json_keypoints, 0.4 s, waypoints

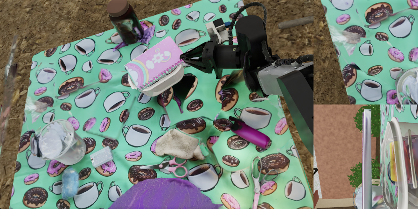R 477 9 96, 8 100 -6, 0 -6 -100, 5. L 278 449 310, 47 1 -88, -1 -100 -1, 93. Camera -1 -204 724, 45 35 -82, 17 -94 -30
{"right": {"points": [467.6, -110.7, 103.2, 476.8, 9.5, 108.8, 476.9, 8.0, 83.5]}, "left": {"points": [222.0, 447.9, 416.1, 277.8, 392.1, 309.4, 278.4, 505.3, 310.7]}}

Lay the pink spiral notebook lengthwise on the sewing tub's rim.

{"right": {"points": [468.6, -112.6, 86.8, 478.0, 7.5, 88.3, 477.8, 6.1, 68.4]}, "left": {"points": [221.9, 447.9, 416.1, 277.7, 392.1, 309.4, 278.3, 505.3, 310.7]}}
